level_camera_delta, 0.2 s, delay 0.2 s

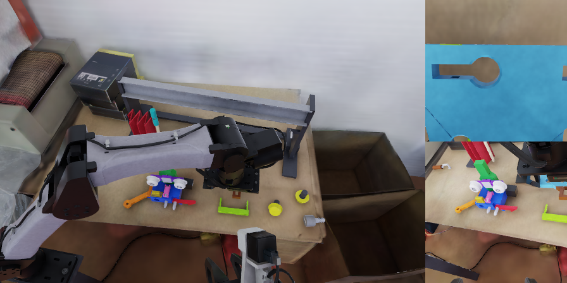R 17 460 86, -38 50 78, 91 35 22, 43. L 49 603 302, 9 97 22, 99 -6 -13, 80. Camera 673, 0 81 58, 100 0 0

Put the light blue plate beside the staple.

R500500500500500500501 L495528514504499506486
